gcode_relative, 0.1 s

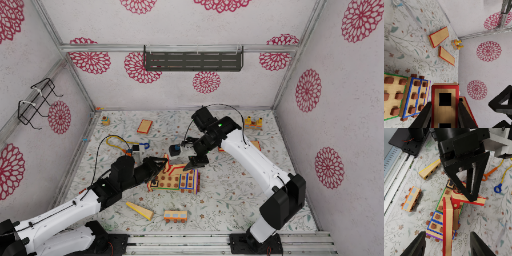R 231 -25 251, -9 63 -77, 94 32 15, 56. L 258 59 197, 63 -68 -37, 6 -44 90, 31. Camera -130 -65 890, 63 1 -77, 0 -100 -1

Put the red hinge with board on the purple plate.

T1 G91 G1 X0.0 Y0.0 Z0.0 A0.0 B0.0 C0.0 S55.9
T2 G91 G1 X0.1 Y0.4 Z0.6 A-0.2 B-0.1 C-0.1 S0.0
